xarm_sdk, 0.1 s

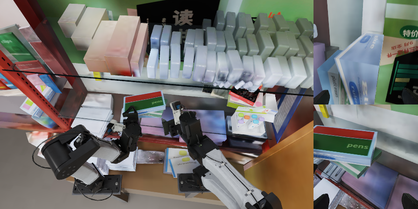R 257 -110 149, 80 34 -49, 39 -92 -2, 92. L 301 75 102, 97 0 -26, 25 5 97, 92. Camera -133 -47 877, 53 1 -85, -2 -100 -2
right.set_servo_cartesian([257.3, -110.2, 149.0, -177.7, -60.7, 20.7])
right.set_gripper_position(850)
left.set_servo_cartesian([300.9, 74.5, 102.2, 104.8, 2.7, 90.8])
left.set_gripper_position(850)

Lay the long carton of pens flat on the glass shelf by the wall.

right.set_servo_cartesian([254.9, -117.6, 131.2, -180.0, -58.5, 21.1])
left.set_servo_cartesian([312.7, 76.0, 101.2, 105.2, 1.6, 89.3])
